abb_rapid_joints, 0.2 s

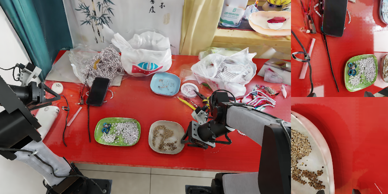R joints 2 76 33 -43 -29 8, 185 -134 26, 2 49 -87, -9 -86 -49, 30. L joints 49 95 76 -83 43 46, 250 348 160, 41 -56 -72, 0 -79 62, 53. Camera -120 3 699, 60 4 -80, 6 -100 0
T_ROB_R: MoveAbsJ [2.2,76.4,33.2,-43.2,-28.7,8.4], vmax, fine, tool0;
T_ROB_R: g_MoveTo 29.9;
T_ROB_L: MoveAbsJ [49.0,94.9,76.1,-82.8,43.4,46.0], vmax, fine, tool0;
T_ROB_L: g_MoveTo 52.6;

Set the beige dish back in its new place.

T_ROB_R: MoveAbsJ [2.9,77.5,31.8,-39.6,-28.6,9.3], vmax, fine, tool0;
T_ROB_R: g_MoveTo 30.0;
T_ROB_L: g_MoveTo 53.4;
